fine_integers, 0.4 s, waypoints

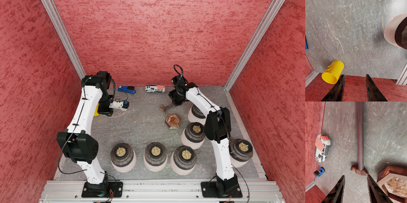R 515 -92 105, 41 16 -90, -76 -49 -43, 43. L 332 280 230, 11 -1 -99, -99 0 -11, 40. Camera -116 59 882, 62 -1 -78, 0 -100 1
51477,-9227,10508,-24106,13512,-4091,4348,33186,27990,23011,-21670,21653,-1309,4044

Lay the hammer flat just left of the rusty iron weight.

51505,-8732,8651,-24403,13377,-4011,4238,33186,27991,23016,-21731,21479,-1390,4062
